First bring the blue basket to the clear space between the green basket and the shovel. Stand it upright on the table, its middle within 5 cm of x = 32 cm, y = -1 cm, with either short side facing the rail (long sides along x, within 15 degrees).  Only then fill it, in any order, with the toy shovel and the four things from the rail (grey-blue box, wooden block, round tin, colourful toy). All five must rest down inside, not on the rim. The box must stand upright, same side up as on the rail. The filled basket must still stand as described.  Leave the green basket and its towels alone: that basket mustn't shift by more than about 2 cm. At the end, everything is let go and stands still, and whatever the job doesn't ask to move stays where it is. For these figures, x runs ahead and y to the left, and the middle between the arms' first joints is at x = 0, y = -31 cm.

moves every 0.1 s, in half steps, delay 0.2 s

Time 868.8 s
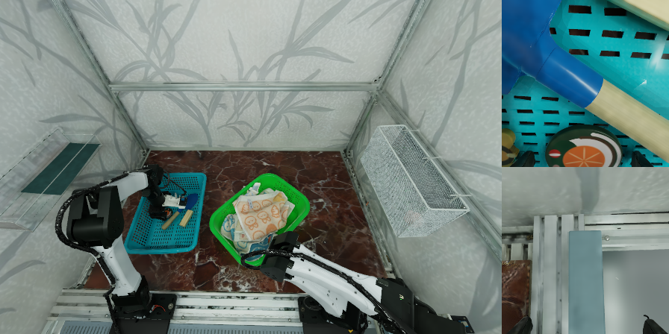C550 R604670252558581495493499400075 L403701355500600498508498400065

L501490504
L500492503
hold
hold
hold
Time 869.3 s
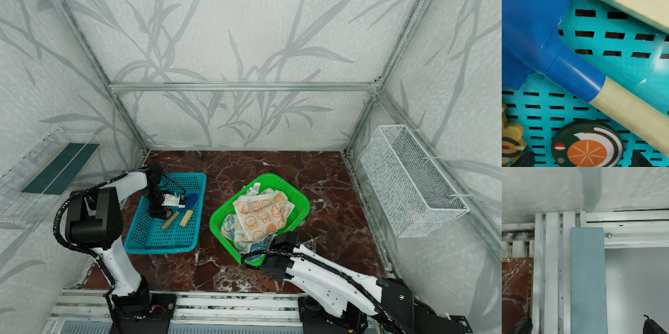C550 R604670252557582496494499400075 L403699355500600499508499400065

R506522498 L500480500
R512544495499496498500 L500460503
R519566495 L500434497500496500500
R525578495 L502412496502492499500
R532568494 L504410473502480496500
R538558492498498494500 L505416456502468493500
R536550490496502493500 L505434438502456490500
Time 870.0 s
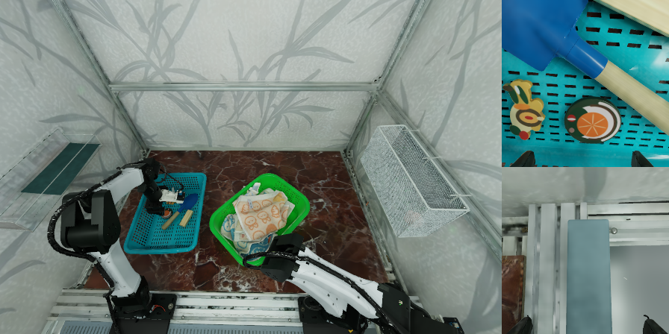C550 R605679252555583498495500400075 L403690356500600503509503400065

R532546489496504493500 L505450431504448489500
R526538491495504494500 L502468425501444486500
R522534489495506494500 L500474429501442486500
R517528489496506495500 L496474436504440486500
R512524490496506495500 L493474438504440486500
